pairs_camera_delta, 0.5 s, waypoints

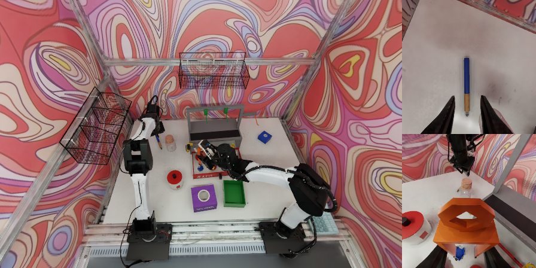R 5 100 845, -70 -21 69, 61 -67 41, 46. L -286 -11 1048, -18 26 95, 91 -32 26, 37. Camera 891, -1 -64 -77

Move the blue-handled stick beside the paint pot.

R: position x=-7 y=+18 z=+18 rotation rx=-0.1 ry=-0.8 rz=-1.1 grip=-1 | L: position x=-2 y=+0 z=+11 rotation rx=-0.1 ry=-1.2 rz=-0.7 grip=+1
